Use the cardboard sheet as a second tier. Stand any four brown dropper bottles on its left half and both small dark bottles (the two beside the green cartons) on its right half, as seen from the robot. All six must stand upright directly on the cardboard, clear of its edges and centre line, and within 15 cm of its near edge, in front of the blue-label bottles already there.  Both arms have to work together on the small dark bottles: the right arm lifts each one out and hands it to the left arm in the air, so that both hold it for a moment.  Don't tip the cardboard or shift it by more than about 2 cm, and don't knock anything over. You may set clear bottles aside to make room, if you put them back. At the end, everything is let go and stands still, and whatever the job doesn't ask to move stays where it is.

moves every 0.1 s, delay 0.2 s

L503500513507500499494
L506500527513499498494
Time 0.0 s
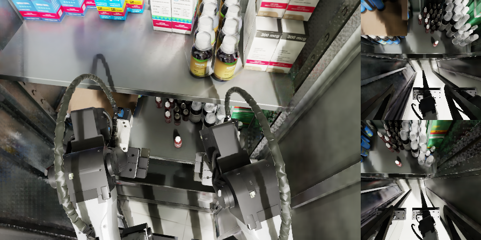C560 R527638294512588546599495485094 L467636301508590543598499483093

L513507534517500496488
L520511536519502495488
L522512537520503495488
L522509539521503495488
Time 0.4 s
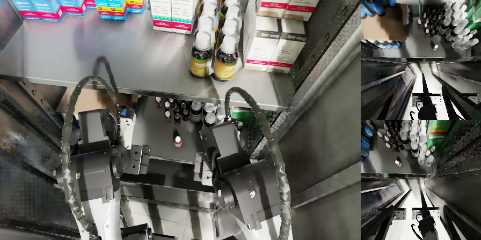C560 R527638294512588546599495485094 L469640306510587549598499482081

L523507542523502494488
L524508543524502494488
L525508542524502494488
L525506541525502494488
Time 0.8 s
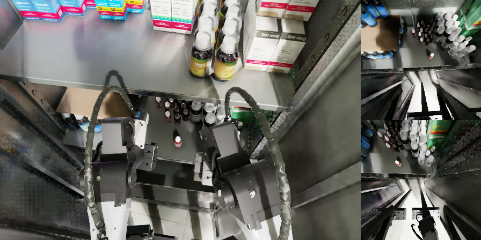C560 R527638294512588546599495485094 L477650314517578561597498476061

L525504540525501494488
L524503538525501494488
L523501536524500494493
L522500534524500493500
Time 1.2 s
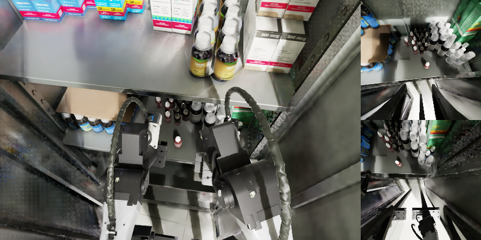C560 R527638294512588546599495485094 L485659322523569569596497471045

L521499532523500493500
L520501531522500493500
L519503529521500494500
L518503526520500494500
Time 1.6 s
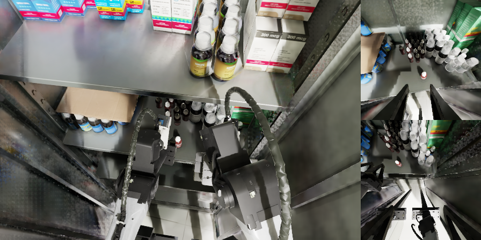C560 R527638294512588546599495485094 L492668329528556578595498468041

L516505523518500495500
L514506521517499495500
L511510517513499496500
L509513513509499497500
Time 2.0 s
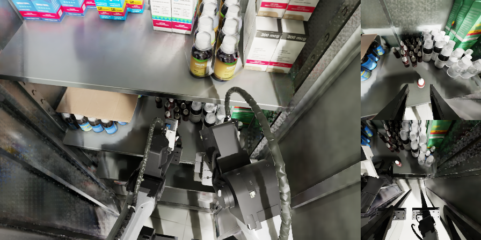C560 R527638294512588546599495485094 L497678334530549582594499466041

L505508510507499497500
L504506508505499498500
L503498506505499498500
L502494505505499498500
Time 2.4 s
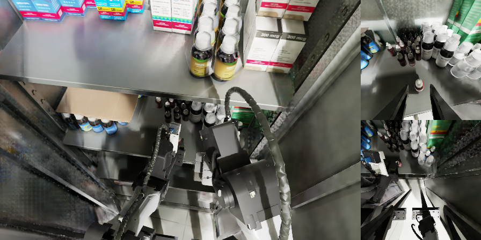C560 R527638294512588546599495485094 L498686335530548582594499466041

L502492503505500498500
L501494502504500498500
L501496502503500498500
L501496502503500499500
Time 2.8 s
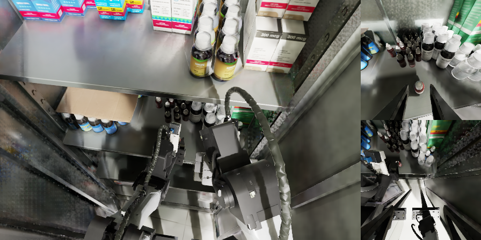C560 R527638294512588546599495485094 L498686336530546583594500466041

L501496502
L501498501
hold
hold
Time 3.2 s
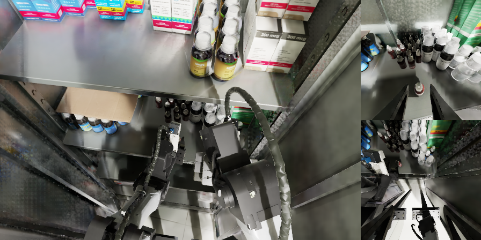C560 R527638294512588546599495485094 L499685337530544584594500466041

hold
hold
L502503506503500499500
L503506513505500498500
L503514513504500499500
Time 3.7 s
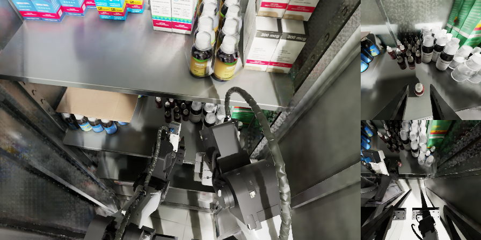C560 R527638294512588546599495485094 L499685337531543585594500466041

L502515511503500499500
L501512508503500499500
L500511506501500499500
L500504504
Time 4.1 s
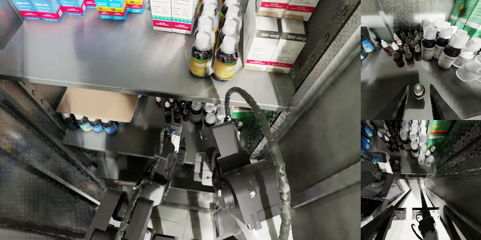C560 R527638294512588546599495485094 L499693339530545584594499466041

L500498503
L500495503
L499497502
L498498502501500500494
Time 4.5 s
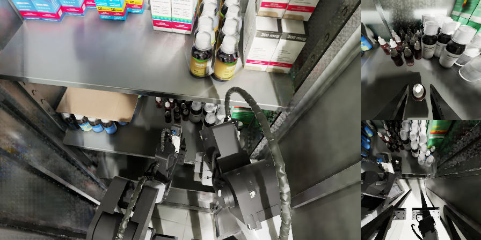C560 R527638294512588546599495485094 L500695340530545584594499466041

L498499501501500500494
L499499501501500500488
L500500500500500500488
L500501500500500500488
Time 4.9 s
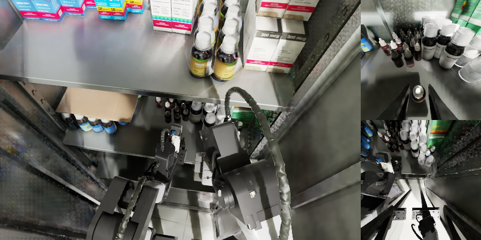C560 R527638294512588546599495485094 L500695340531544585594499466034

L499501500500500500488
L499501500499500500488
L499501500499500500490
L500501500499500500494
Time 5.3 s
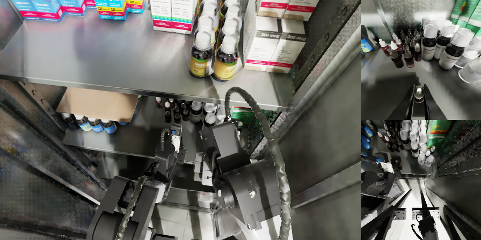C560 R527638294512588546599495485094 L500694341531543585594500466019

L500501500499500500494
L500501500499500500494
L500501500499500500504
hold
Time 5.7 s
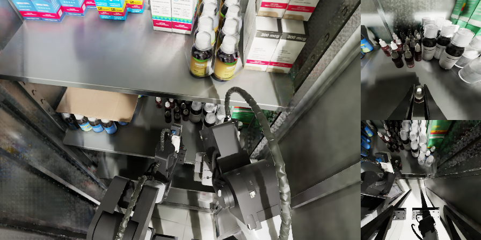C560 R527638294512588546599495485094 L500694341531543585594499466018

hold
L499502496496500502500
L497503492492500503500
L490490497492498503500
L483476504493496502500
L471456519498492501500
L464442529502489500500
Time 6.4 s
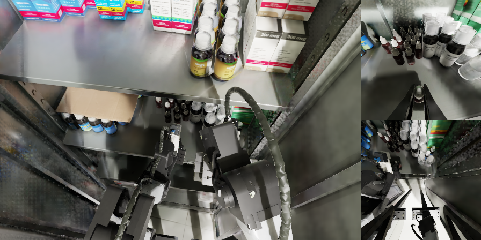C560 R527638294512588546599495485094 L497692340528549582595499469018

L456442533503488500500
L453446533503487501500
L448452532503487501500
L446454533503487501500
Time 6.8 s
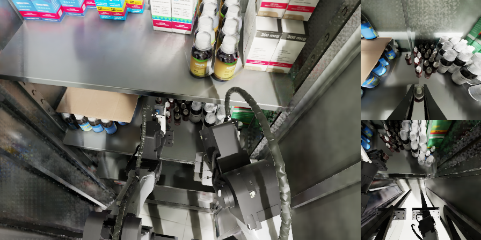C560 R527638294512588546599495485094 L482673351515545588599498484018

L441464535503487501500
L438474536502487501500
L436486534501488501500
L435492533500488502500
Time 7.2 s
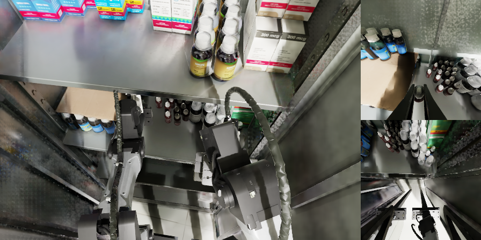C560 R527638294512588546599495485094 L464661361501542591600498500018

L434494532500489502500
L433494532501489502500
L433493531501489502500
L434493530501490502500
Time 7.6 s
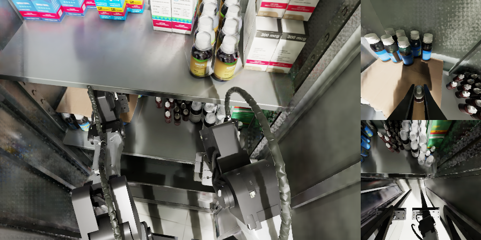C560 R527638294512588546599495485094 L438661371484545588598498518018

L437492528501491502500
L439492526502492502500
L448492522502494502500
L456492519503495502500
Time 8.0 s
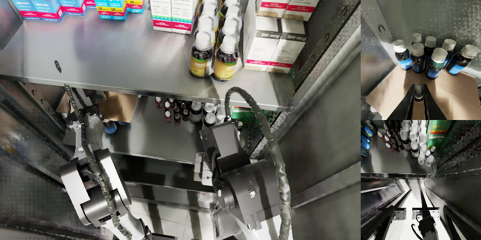C560 R527638294512588546599495485094 L418661379474546585595498530018

L471495515503497503500
L481499513504499503500
L491505510503500503500
L495507509503501503500
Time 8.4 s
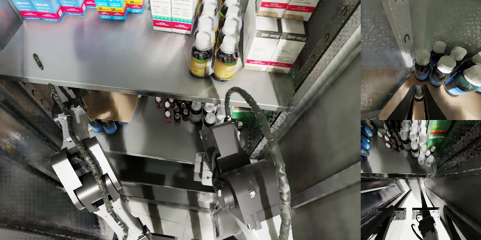C560 R527638294512588546599495485094 L404662383468545583593498537018

L497504508503501503500
L498504506503501503500
L499503505503501503500
L499503505503501503500
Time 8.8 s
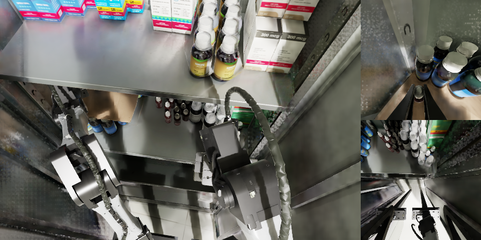C560 R527638294512588546599495485094 L403665384468546583593498537018

L499502505502501503500
L499500505502501503500
L499500504502501503500
L499500505502501503500
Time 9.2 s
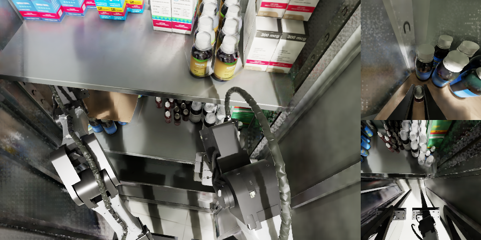C560 R527638294512588546599495485094 L403666384468546583593498537018

L499500504502501502528
L500500503502500501528
L500500501501500500517
hold
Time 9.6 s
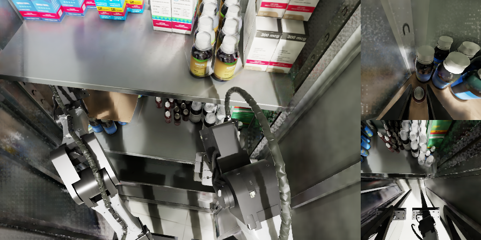C560 R527638294512588546599495485094 L402666385467543584593500537044

hold
L501502500
L501502500
L501502500
L501502500
L501502500
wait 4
R502500513507500499494 L502488495500501503500
R503500525514501498494 L503474492502502505500
R507507532518502497488 L512466484504503509500
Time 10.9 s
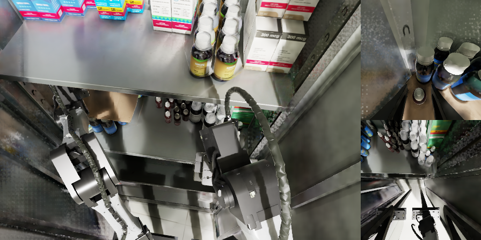C560 R527639295511588547599495485091 L402666385467543584593500537045

R512510534520503495488 L522456477506505513500
R516512535522504494488 L539457475507508513494
R516511537523504494488 L549458479509510512494
R517510538524504494488 L567471484508514509492
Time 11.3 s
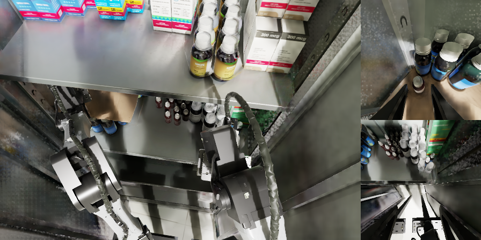C560 R529644301514582556598495482077 L406666379468545583594503535044

R517509538524505494488 L577483486505516506495
R517509537524505494488 L580489487504517503494
R517508536524505494488 L580489487505517502500
R517506534524505494489 L578489487505517500500
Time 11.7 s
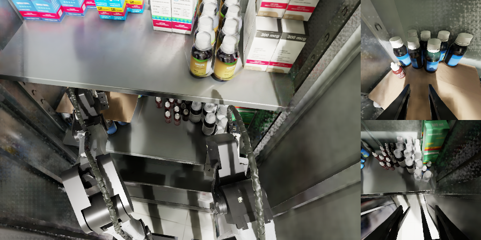C560 R534655310521570568597494476057 L430666373480544588598507519034

R517504533524505494493 L577490487506517499500
R516502532523505495500 L577492489506517498500
R517502532522505496500 L577494489506517497500
R516503530520504497500 L576498491507517496500
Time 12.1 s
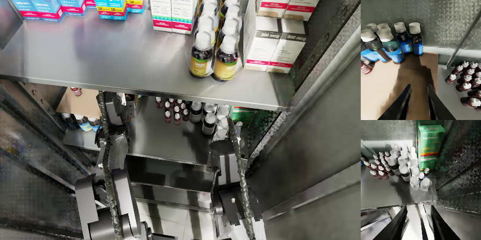C560 R538663317526560576596494472046 L453669369496546589600506501032

R516506529518504497500 L574500492508517495500
R515508526515503498500 L562506494507514495500
R514508524513503499500 L551512498506512496500
R512507521511502499500 L531519501503507497500
